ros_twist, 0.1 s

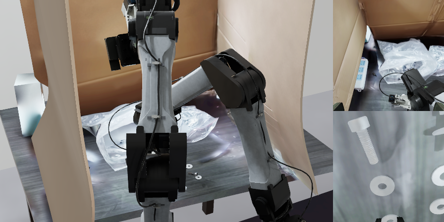R 315 -22 14, -1 -3 -100, 98 -21 -1, 16. L 269 90 424, 84 -2 -54, -3 -100 0, 92. Camera -669 438 844, 79 -37 -49, -42 -91 0

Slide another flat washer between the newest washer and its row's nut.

right_twist: {linear: {x: 0.000, y: 0.000, z: 0.000}, angular: {x: 0.00, y: 0.00, z: 0.00}}
right_gripper: {position: 0.010}
left_twist: {linear: {x: 0.000, y: 0.000, z: 0.000}, angular: {x: 0.00, y: 0.00, z: 0.00}}
left_gripper: {position: 0.092}
